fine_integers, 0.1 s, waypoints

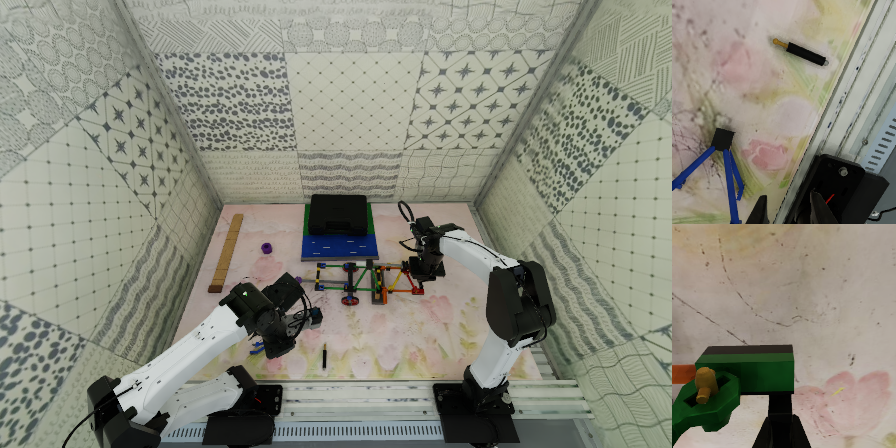R 326 -222 80, 2 -1 -100, -5 -100 0, 10. L 106 186 154, -3 -15 -99, -92 -37 9, 25. Camera -99 53 877, 64 0 -77, -1 -100 -1
32641,-22239,7990,31349,-783,357,972,10587,18592,15352,24888,-16663,847,2500

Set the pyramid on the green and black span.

32698,-22186,7995,31371,-817,255,0,12073,17762,15747,28038,-17027,482,2756
